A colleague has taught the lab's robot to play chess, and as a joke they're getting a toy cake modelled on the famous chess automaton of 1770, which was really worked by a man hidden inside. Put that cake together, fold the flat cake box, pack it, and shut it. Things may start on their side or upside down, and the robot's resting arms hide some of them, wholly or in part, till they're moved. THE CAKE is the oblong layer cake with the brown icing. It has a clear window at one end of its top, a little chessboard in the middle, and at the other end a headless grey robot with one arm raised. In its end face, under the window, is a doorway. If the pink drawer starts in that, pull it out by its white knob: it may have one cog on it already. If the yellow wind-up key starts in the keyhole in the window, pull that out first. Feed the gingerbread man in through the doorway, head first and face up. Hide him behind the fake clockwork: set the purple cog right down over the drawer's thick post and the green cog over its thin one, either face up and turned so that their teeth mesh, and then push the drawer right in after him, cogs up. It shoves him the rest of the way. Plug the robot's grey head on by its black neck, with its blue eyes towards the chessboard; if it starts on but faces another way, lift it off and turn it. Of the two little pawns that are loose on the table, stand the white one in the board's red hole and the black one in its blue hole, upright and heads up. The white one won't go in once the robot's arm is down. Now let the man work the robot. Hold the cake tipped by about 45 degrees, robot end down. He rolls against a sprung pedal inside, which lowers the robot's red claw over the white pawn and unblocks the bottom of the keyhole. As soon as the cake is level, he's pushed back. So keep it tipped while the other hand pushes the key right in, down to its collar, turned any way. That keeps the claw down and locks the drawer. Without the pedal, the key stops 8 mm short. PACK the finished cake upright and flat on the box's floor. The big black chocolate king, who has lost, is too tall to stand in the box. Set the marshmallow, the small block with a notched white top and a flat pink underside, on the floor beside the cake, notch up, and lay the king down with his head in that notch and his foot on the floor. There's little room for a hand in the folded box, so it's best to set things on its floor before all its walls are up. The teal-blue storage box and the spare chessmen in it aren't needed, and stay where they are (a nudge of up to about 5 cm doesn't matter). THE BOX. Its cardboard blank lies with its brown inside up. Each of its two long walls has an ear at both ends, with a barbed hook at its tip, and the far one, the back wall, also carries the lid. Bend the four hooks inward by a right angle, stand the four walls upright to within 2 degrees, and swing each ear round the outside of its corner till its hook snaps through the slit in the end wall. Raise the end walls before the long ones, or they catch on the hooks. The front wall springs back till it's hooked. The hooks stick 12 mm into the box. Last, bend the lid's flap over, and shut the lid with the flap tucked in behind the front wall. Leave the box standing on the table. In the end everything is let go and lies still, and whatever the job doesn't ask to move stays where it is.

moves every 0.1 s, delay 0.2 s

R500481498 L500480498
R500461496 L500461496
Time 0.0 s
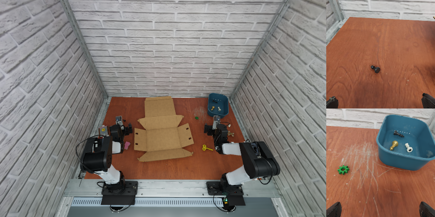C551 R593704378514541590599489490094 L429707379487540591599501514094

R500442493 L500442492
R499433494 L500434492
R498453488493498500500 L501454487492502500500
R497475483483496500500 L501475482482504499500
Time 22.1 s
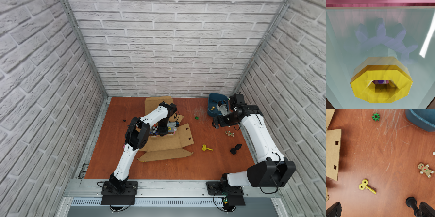C551 R589671357492593535598500522094 L498714367483599499511501401068

hold
hold
hold
hold
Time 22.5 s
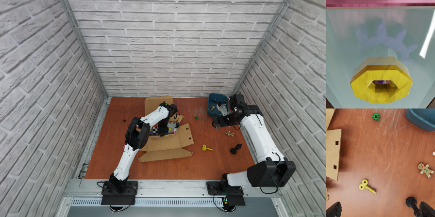C551 R589671357492593535598500522094 L498714367482598499511501401068

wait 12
L500504500
L500508500500501500490
L500510500
L501507502
L501506503
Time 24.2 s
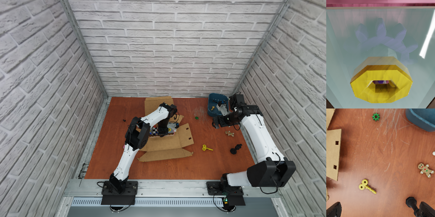C551 R589671357492593535598500522094 L497716366482598498511500401068

L501507503
L501507502
L501508501
L501509502
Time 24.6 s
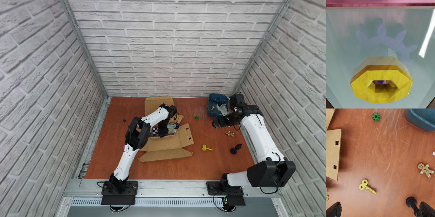C551 R589671357492593535598500522094 L497718366482598499511501401068

L500509501
L500507501
L501505502
L501503502
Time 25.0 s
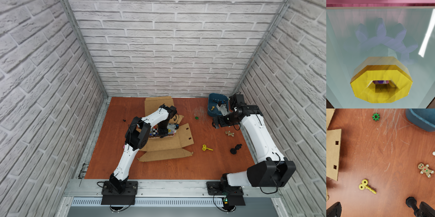C551 R589671357492593535598500522094 L497719366482598499511501401068

L501503502
L501503502
L501503502
L501503502
L500503502
L501503502
L501503502
L500503501
L500503501
L500503501
L500503501
L500503501
L500503501
L500502501
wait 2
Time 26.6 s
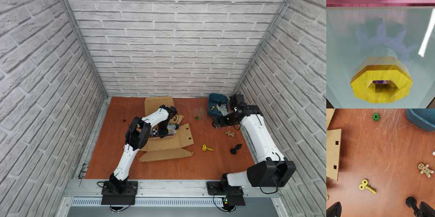C551 R589671357492593535598500522094 L497720367482598499511501401068

L501503501
L501505501
L501505501
L500504501
L500503500
L500502500
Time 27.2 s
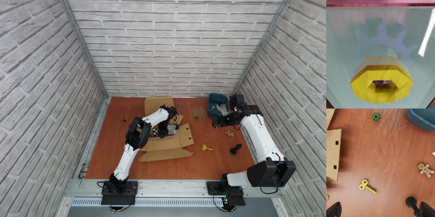C551 R589671357492593535598500522094 L498721367483598499511501401068

L499502500
L500502500
L500502500
L500502500
L500502500
L500502500
L500502500
L500502500
L500502500
L500502500
L500502500
L500502500
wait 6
L500501500500500500518
L500501500500500500518
L500501499500499500513
hold
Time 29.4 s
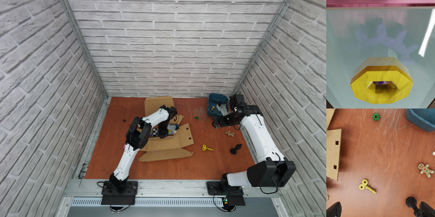C551 R589671357492593535598500522094 L498721367482598500510501401078

hold
hold
hold
hold
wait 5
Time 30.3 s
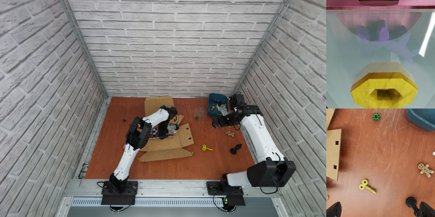C551 R589671357492593535598500522094 L498722367482598500510502401085

hold
L500498500
L500498500
R488506503500493500500 L500489500
R477513505500485500500 L500480500
R466519507500478499500 L500472501
R459525508499473499500 L501465502
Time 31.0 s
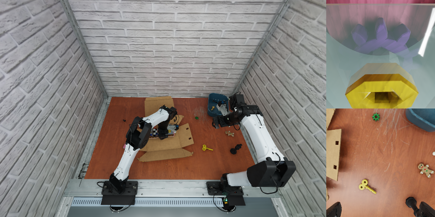C551 R588671357492593536597499524094 L497722366481598499511501401085

R458525509500472500500 L495456503502498497500
R460523510501472500500 L489450503502495497500
R471516507501479500500 L490456502502495497500
R473514506501481500490 L485454504504492495500
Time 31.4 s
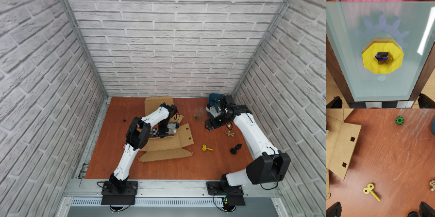C551 R577677359485594531588499547094 L497715367481598499511501401085

R474514505501482500490 L480456503503489494500
R471517505500480501494 L477454502503488494500
R469519504500479501484 L474453503504485492500
R469519504499479501485 L473453503505484491500
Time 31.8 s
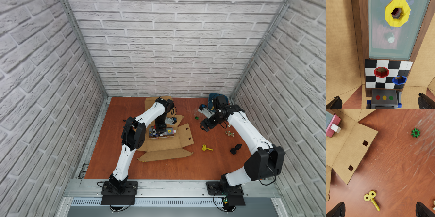C551 R569681362480594529578498562085 L492704369484599500520503402085

R469517503500479500492 L474455502506484491500
R467518504500478500485 L472458500506484491500
R466516505501477501485 L471461498506483491500
R469512506501479501492 L475467496505485492500
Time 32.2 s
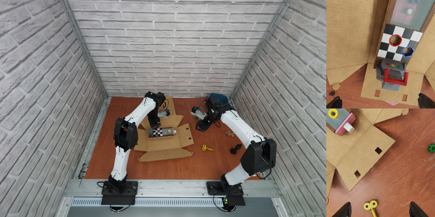C551 R561687363475594523565499576066 L482692371490599503536507407085

R467511507502479502485 L473470495505484492500
R465511507502477502485 L472472494505483491500
R468510505501480502492 L476476494505485492500
R467512505501478501491 L474475494507483491500
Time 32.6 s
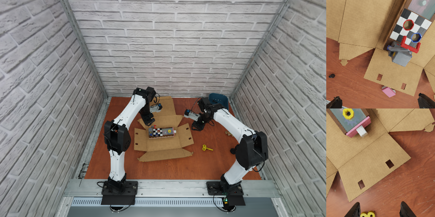C551 R553692365472594517549499587045 L472683371495600508552509415085

R465514505501476501491 L473475493508482490500
R470511504501480502495 L480479495507486491500
R467514503500478502500 L476479496509484491500
R465515502499476501500 L475480495511482490500
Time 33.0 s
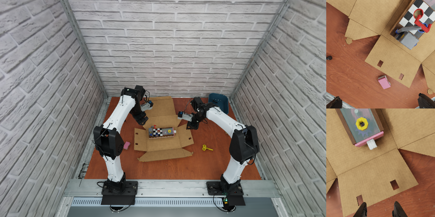C551 R544697367469594512531498595033 L461677368499599510568508427085

R471511501499480501500 L483485495509487492500
R469515497498479501500 L479483496511485491500
R470516495497477500500 L478485495512483491500
R471524497498479500500 L473490490513480490500
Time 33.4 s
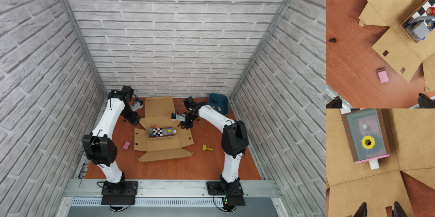C551 R535701370467594507512497599033 L452673364502599516580508440085

R476532495497483500500 L470491489515478490500
R488527490496489500500 L482490497513485492500
R493516493497493501500 L488494500513487493500
R495507493498495501500 L490499503512489493500
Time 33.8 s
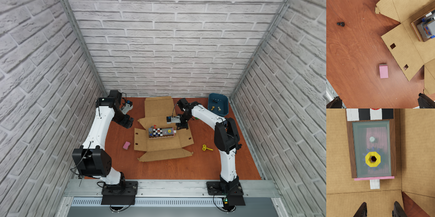C551 R528708371467595501495497600033 L442672357504597524591506460085

R496506492498496501500 L489504499511489493500
R496506492497497501500 L489499502511490495500
R497506491497497500500 L493497506512493496500
R497506491496498500500 L496498508510495497500
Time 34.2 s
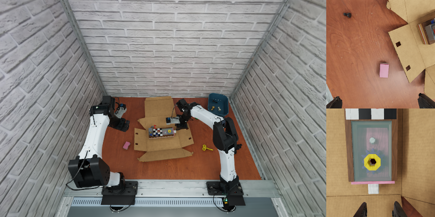C551 R527709372467594501492496600033 L437675353505595530596503473085

R497506491496498500500 L497499508509496497500
R497506491496498500500 L497498508509497498500
R497506491496498500500 L497498508509497498500
R497506491496498500500 L497498507508497498500
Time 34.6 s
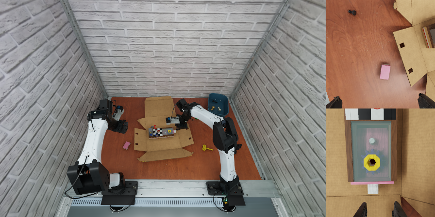C551 R527709372467594501491496600033 L435678352505594534598502479085

R498506491497498500500 L497497508508498498500
R498506492497498500500 L498495509508499498500
R499504494 L500493509507500499500
R500503495 L501491509507500499500
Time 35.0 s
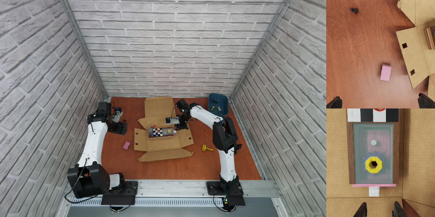C551 R526710371466594499491497600033 L434680352505593536598501482085

R501503496 L501491509506500499500
R501503496 L501491508506501499500
R501503496 L501492508506501499500
R501503496 L501492508506501499500
